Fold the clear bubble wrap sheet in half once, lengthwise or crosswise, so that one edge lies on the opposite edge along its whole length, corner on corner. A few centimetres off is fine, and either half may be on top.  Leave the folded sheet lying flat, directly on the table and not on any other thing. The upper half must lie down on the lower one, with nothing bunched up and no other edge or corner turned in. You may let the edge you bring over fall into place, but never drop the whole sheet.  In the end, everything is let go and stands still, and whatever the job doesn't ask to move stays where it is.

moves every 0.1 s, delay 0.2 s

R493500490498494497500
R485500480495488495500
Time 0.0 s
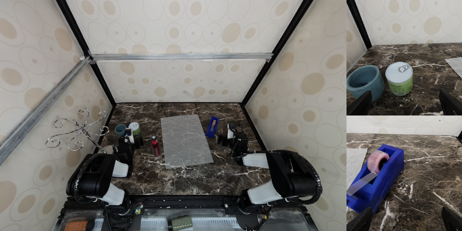C550 R589685363498548588600500502095 L438673359492517598599507507096

R471499463491477490491
R458498451487468486491
R447502445483461483489
R443510442479458481493
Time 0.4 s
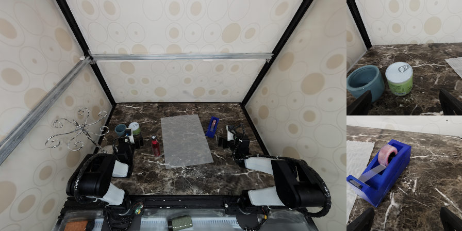C550 R583681356489551585598492517086 L438673359492516598599507507096

R443517442476458480490
R444514445476458480493
R447511448478458480491
R450509450479459480494
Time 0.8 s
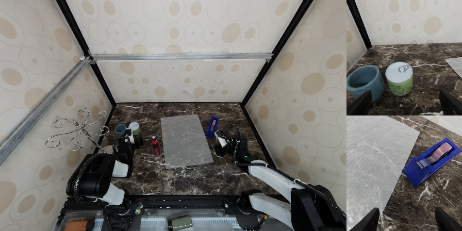C550 R564681343468568566580482557074 L438673359492516598599507507096

R454511452479459480491
R457513453478460479493
R462514455478460479490
R465514455479460480494
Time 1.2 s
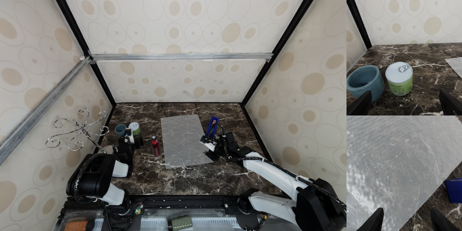C550 R549681333461582542550482584063 L438673359492516598599507507096

R474514459481463482493
R481514461482467484500
R490511467485474487495
R495509471487479489500
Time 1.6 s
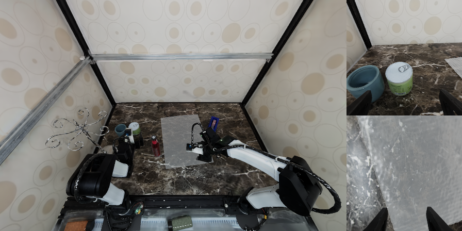C550 R535685325467594513512491599053 L438673359492516598599507507096

R500505477490486493500
R502502481492491496500
R503500485494495498500
R502500487494496498500
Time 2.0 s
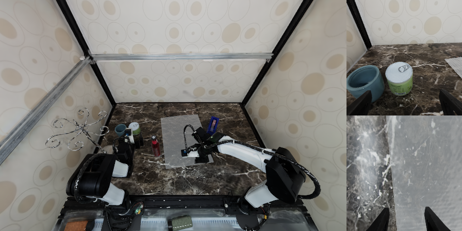C550 R532687320475597500492498600050 L438673359492516598599507507096

R501499488495497499500
R501499489495497499500
R500500491495498499500
R500500494497499499500
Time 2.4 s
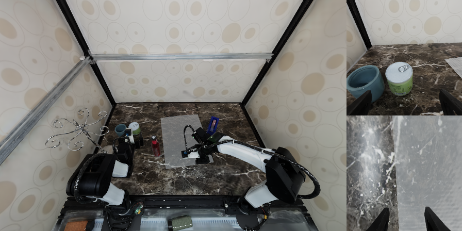C550 R533687319476597497490501600050 L438673359492516598599507507096

R500500496
R500501498
hold
hold
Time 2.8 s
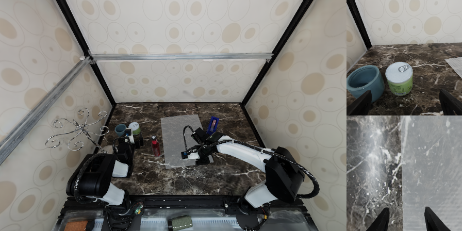C550 R532687317476597494489503599050 L438673359492516598599507507096

hold
R500507500
R500513500
R500522500
R501530499
R500529500
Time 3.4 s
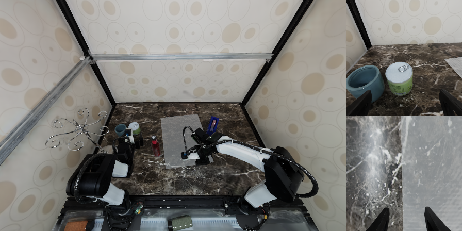C550 R532689317477597494489504599050 L438673359492516598599507507096

R499524502
R497517504502500502500
R497514504502500502500
R499510502
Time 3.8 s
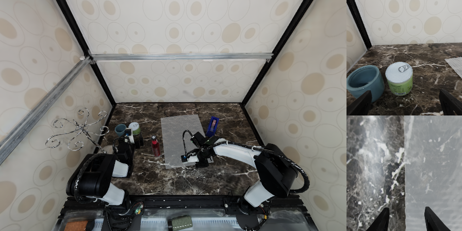C550 R533697316478597493489505599050 L438673359492516598599507507096

R500507501
R501506500501500501466
R501506499500500501466
R503506497499500500483
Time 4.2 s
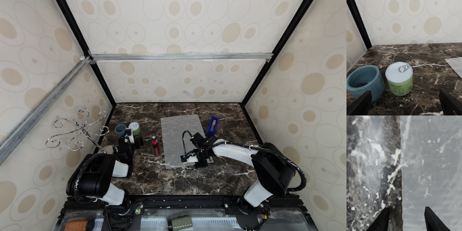C550 R532698318476597495489503599033 L438673359492516598599507507096

R504506497
R504505497
R504505498
R504500498
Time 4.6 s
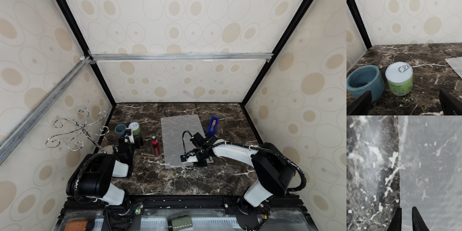C550 R532699318475597494489503599016 L438673359492516598599507507096

R504496498
R504496498
R504496497
R504496498500501499483
R504496498500501499483
R504498500501501498492
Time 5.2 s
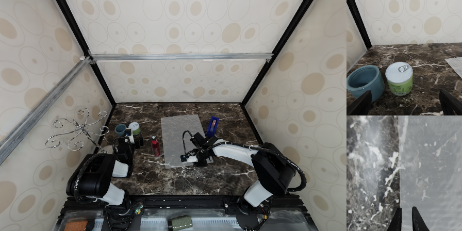C550 R532698317475597493488504599008 L438673359492516598599507507096

R503497501501501498492
R503497501501501499492
R503497501
R503497501
R502498501
R501498501
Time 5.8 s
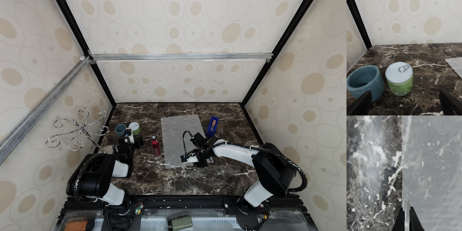C550 R532698317475597493489504599008 L438673359492516598599507507096

R500498501
hold
hold
hold
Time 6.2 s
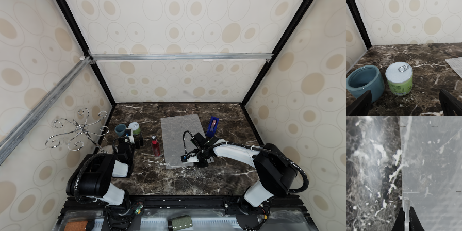C550 R532698317476597494489504599008 L438673359492516598599507507096

hold
R500490502502500500492
R500480502503500500492
R499457506506500501492
R497438511509500501492
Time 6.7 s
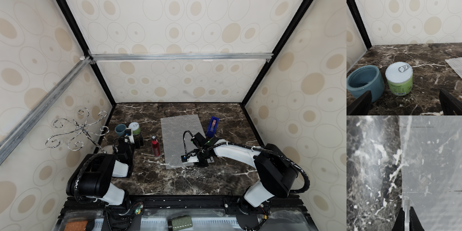C550 R533696316476597495489503599008 L438673359492516598599507507096

R494427518510500502492
R495426521510499501492
R496433526508499500492
R498440530508498499492
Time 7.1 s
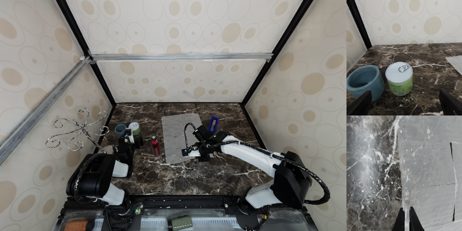C550 R531674323473596508491489599008 L438673359492516598599507507096

R497447539508498499492
R496457548508497498492
R494471557509497498492
R492480563510496498492
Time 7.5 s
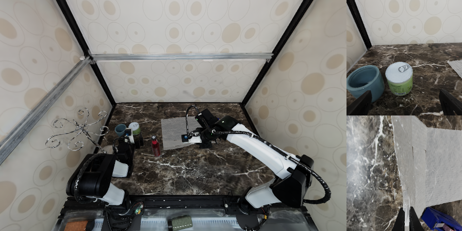C550 R530653336472594519493478597008 L438673359492516598599507507096

R490492568510496499492
R488500573511495499492
R487512574511495500492
R486518576511495501492
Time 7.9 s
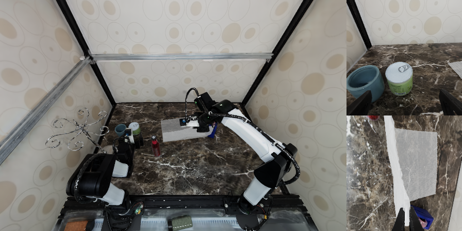C550 R528647356473592529493468595008 L438673359492516598599507507096

R484525576512496502492
R483529577514496502492
R483537572515496503492
R483542571516496503492
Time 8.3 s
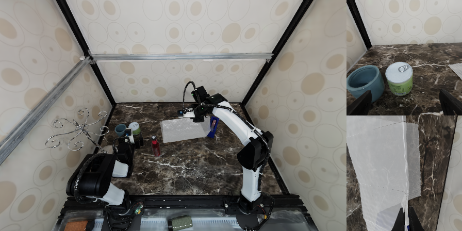C550 R526655377473590535492462592008 L438673359492516598599507507096

R485541562517496503492
R487541554517496503492
R489534541515496503492
R491530532513496502492
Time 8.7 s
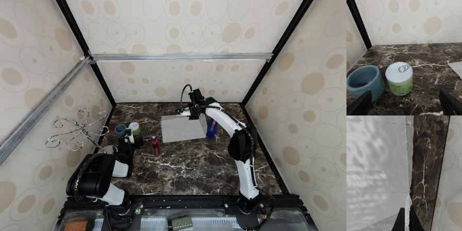C550 R524669393471585544492452587008 L438673359492516598599507507096

R495524523509497501492
R497519517506498500492
R496511514505498500492
R496508512504498500492
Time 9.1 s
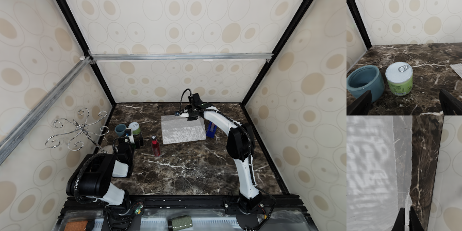C550 R523674398470581550492445583008 L438673359492516598599507507096

R496509510503497500492
R496509510503497500492
R496508508502498501492
R497504506
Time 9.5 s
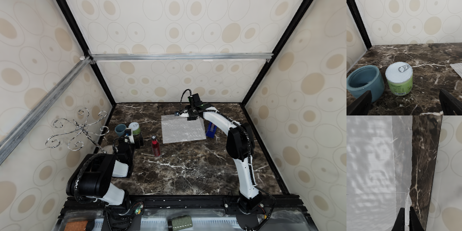C550 R522675399470580552491444582008 L438673359492516598599507507096

R498499504
R498496502
R498496500
R498497500
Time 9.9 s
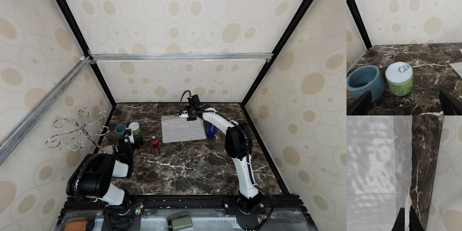C550 R522677401470579553491443581008 L438673359492516598599507507096

R499498499
R499498500
R499498500
R499498500
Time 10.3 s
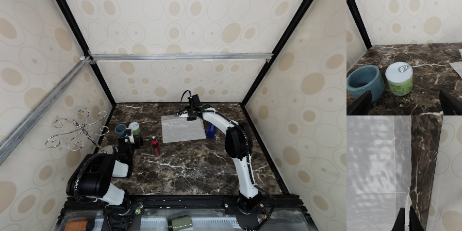C550 R522677401469579552491443581008 L438673359492516598599507507096

hold
hold
hold
hold
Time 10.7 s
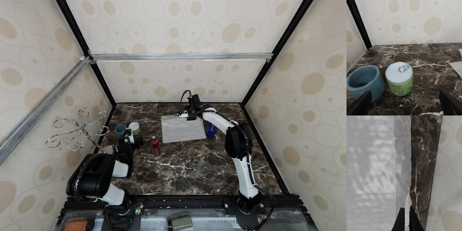C550 R522677401469579553491442581008 L438673359492516598599507507096

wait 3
R500500499500500500522
R500500499500500500522
R500500499500500500517
hold
hold
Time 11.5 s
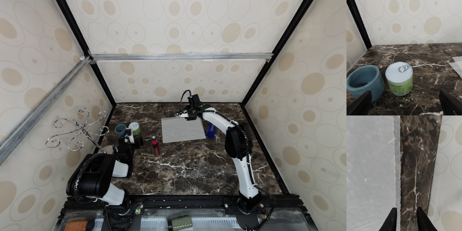C550 R522677401469579553491442581029 L438673359492516598599507507096

hold
R503494496500500500515
R505488493500500500515
R509475486500500500508
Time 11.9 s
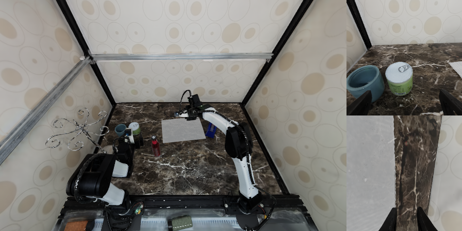C550 R522677401469579553491442581033 L438673359492516598599507507096

R512461480
R514449478
R514445478
R512458481
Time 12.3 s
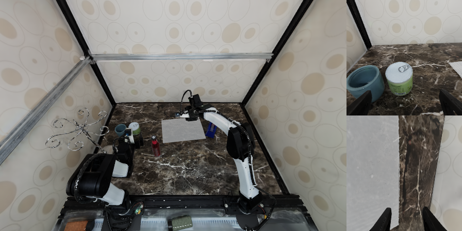C550 R524671397469580552490443582044 L438673359492516598599507507096

R510475483
R508491487497499498500
R506497490497499498500
R505496492
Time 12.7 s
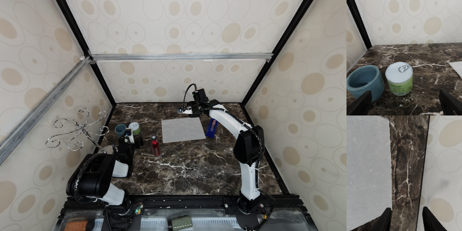C550 R526661394468578554491441580044 L438673359492516598599507507096

R503494494
R503493495
R503493496
R503492496
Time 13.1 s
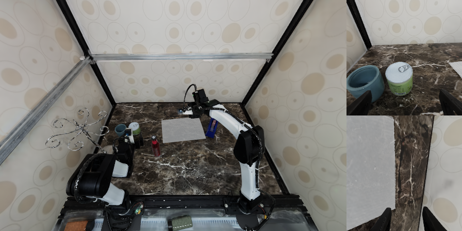C550 R526661393469579552490443581044 L438673359492516598599507507096

R502493497
R501494498
R500498499
R500502500
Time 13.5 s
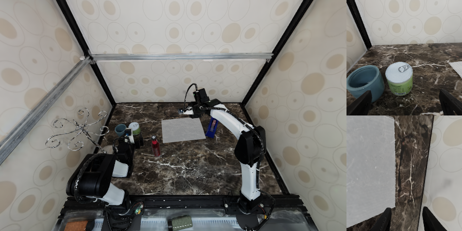C550 R527659392469579553490442581044 L438673359492516598599507507096

R500503500
R500503500
R500503500
hold
hold
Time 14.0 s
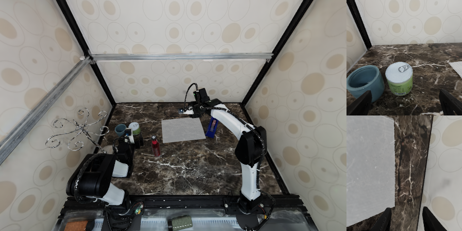C550 R527659392469579552490442581044 L438673359492516598599507507096

hold
hold
hold
hold
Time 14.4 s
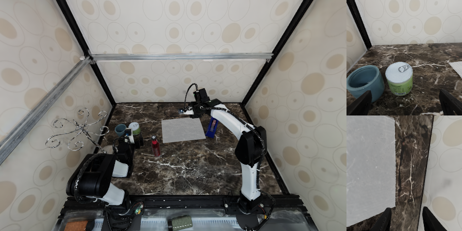C550 R527659392469579552490442581044 L438673359492516598599507507096

hold
hold
hold
hold
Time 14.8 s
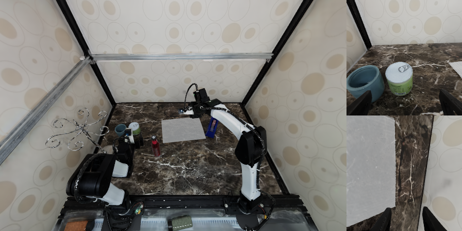C550 R527659392469579552490442581044 L438673359492516598599507507096

hold
hold
hold
hold
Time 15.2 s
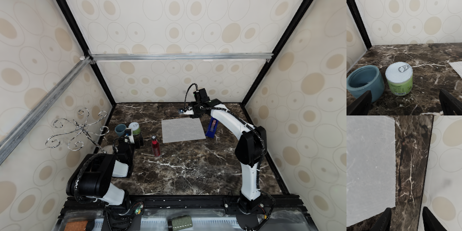C550 R527659392469579552490442581044 L438673359492516598599507507096

done
